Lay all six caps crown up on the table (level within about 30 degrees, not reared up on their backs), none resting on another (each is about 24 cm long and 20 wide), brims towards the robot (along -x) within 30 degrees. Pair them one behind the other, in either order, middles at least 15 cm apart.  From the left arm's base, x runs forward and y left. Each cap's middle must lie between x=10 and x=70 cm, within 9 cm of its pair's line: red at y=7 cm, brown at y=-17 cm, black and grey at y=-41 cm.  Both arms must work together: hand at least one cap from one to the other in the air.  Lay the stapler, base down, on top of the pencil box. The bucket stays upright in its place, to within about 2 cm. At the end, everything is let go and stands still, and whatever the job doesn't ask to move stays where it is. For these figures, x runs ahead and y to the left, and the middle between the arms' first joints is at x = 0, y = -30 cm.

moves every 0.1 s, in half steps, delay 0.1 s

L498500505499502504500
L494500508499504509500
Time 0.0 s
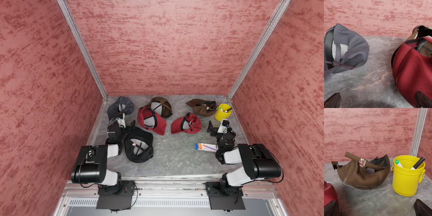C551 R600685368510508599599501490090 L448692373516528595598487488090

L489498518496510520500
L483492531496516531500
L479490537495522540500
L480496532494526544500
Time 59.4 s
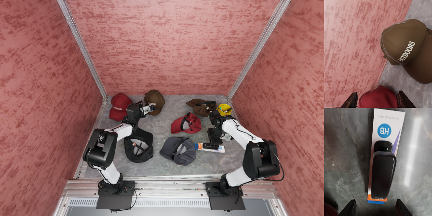C551 R588703338503600499501499400045 L472677399519528594536587466048

R482466491490446482500 L505474502509504497500
R483470495489446481500 L503482503508502497500
R483472495489446481500 L503492501
R484472497491444480500
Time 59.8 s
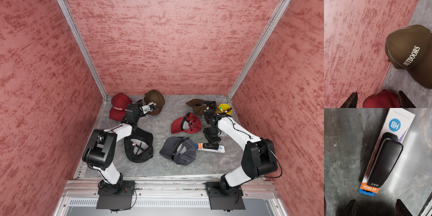C551 R583699338510599497531494405045 L473674399521523595537588470048

R485472499491444480500
R485472499491444480500
R484470501491444480500 L498504501
R484470503492446482500
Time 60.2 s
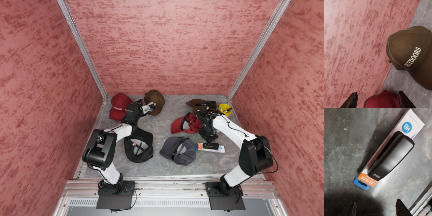C551 R578696338517598497556487418045 L473673399522523595537588471048

R486470503493446479500
R486472503493444479500
R485472505493444479500
R484472508493444479500
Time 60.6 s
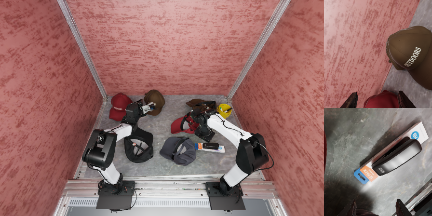C551 R575694339523597498573481434045 L473673399522523595537588471048

R485470512493444479500
R483470512495444479500
R484470514495444479500
R484472514495444479500
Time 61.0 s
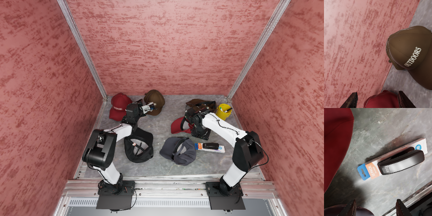C551 R571692341530596502587474457045 L473673399522523595537588471048

R482472517495444479500
R481472517495444479500
R479472520497444478500
R477472521497444478500
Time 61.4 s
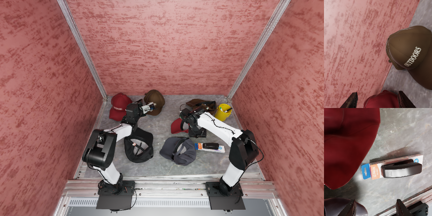C551 R567690343535593508593467483045 L473673399521523595537588471048

R477474521496444476500
R476474521496444476500
R474476522496444476500
R471476521496444476500
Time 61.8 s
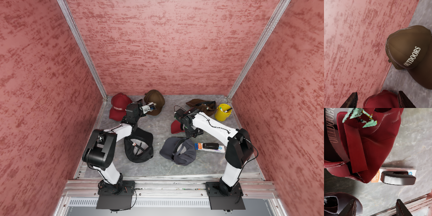C551 R561689346540590516590458513045 L473674399521523595537588470048

R469478521496444476500
R467480520493444475500
R466480518493444475500
R464482517493444475500
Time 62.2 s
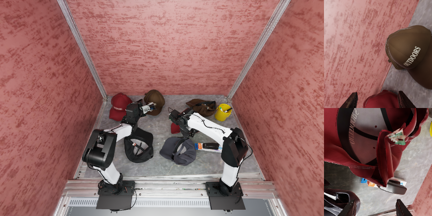C551 R555688349542588524579452539045 L473674399521523595537588470048

R461482516495444474500
R458484514495446474500
R456486513495446474500
R455488511495446474500
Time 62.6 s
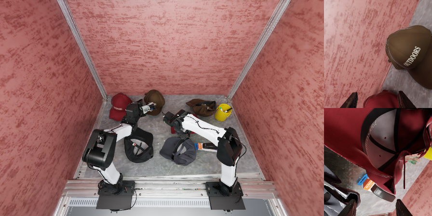C551 R549688350544584531559447561045 L473674399521523595537588470048

R453490512495446474500
R451492513495448474500
R448494514496448476500
R450498513498450475500
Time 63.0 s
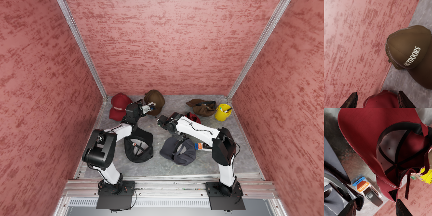C551 R542689351545581537535446577045 L473674399521523595537588470048

R453498512498454477500
R462496511500462483500
R469496513502468487500
R473496514502474489500
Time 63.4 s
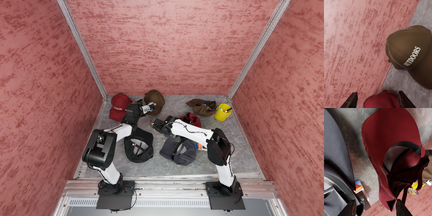C551 R536691351544579543511447584045 L473674399521523595537588470048

R477500512502478489500
R479502512503480490500
R483502512504484492500
R487502513506488494500
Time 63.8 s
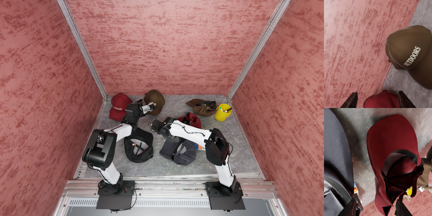C551 R534693352544578546501449586045 L473674399521523595537588470048

R493504511505492496500
R494504508505494496500
R498502505505496496500
R498498505505498496500
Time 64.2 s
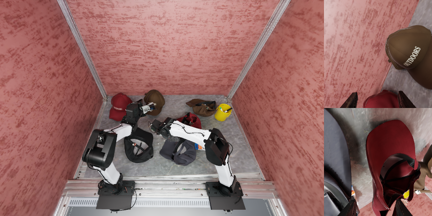C551 R533694353542577548497449586045 L473674399521523595537588470048

R499498503505498496500
R499496503
R499498503
hold
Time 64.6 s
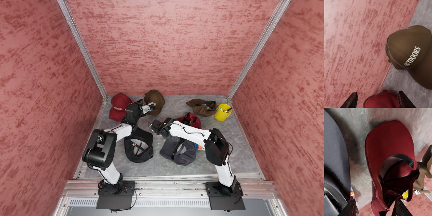C551 R533694353542577548496448585045 L473674399521523595537588470048

hold
hold
hold
hold
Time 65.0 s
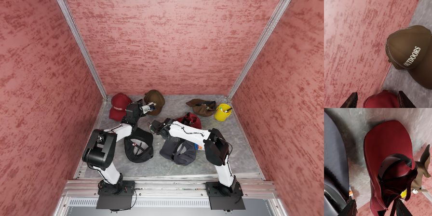C551 R533693354543575550495447585045 L473674399521523595537588470048

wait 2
R505506502
R512514504497498499500 L500500500
R522528514
R527536522496496501500
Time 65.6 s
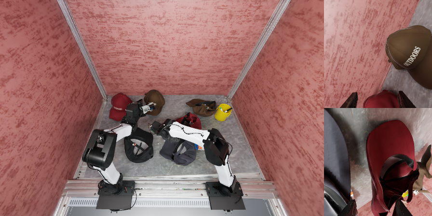C551 R534696353544575550493448585045 L473674399521523595537588470048

R526534531
R521526537502500506500
R509512533503500509500
R502506525503498509500
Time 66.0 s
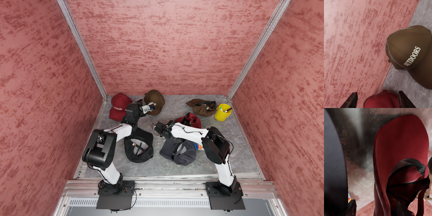C551 R539703356545575548491450586045 L473674399521523595537588470048

R501500516503498508500
R499494511502500506500
R499490509502500506500
R501488508502502506500
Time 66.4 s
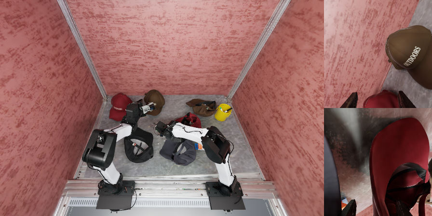C551 R539705358544575549491449586045 L473674399521523595537588470048

R501488508
R503488508
R503488508501502504473
R500490506501500504473
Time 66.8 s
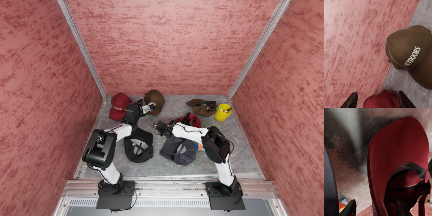C551 R539705358544575549491449586040 L473674399521523595537588470048

R497490503502500506479
R497492503502500506492
R499492503501500504491 L494500496503504501500
R501498502501500502495 L489500493504510501500
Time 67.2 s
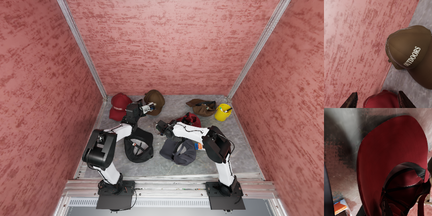C551 R539704359543575549492449585013 L473674399521523595537588470048

R501500502501500502488 L480502479508522506500
R501500502501500502489 L479506463512536511500
R501492502501500502489 L490508442517546518500
R501484502 L504490427522554520500
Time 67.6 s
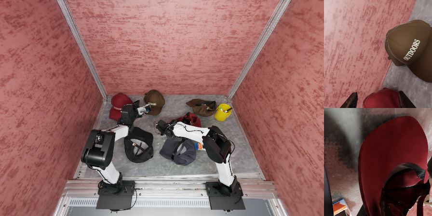C551 R539704359543576549492449586012 L468676399525523594536588469048

R500460500 L529476414529558522500
R500438500 L544472407532560525500
R498414501 L557478402531558523500
R502402499 L561482403529554524500
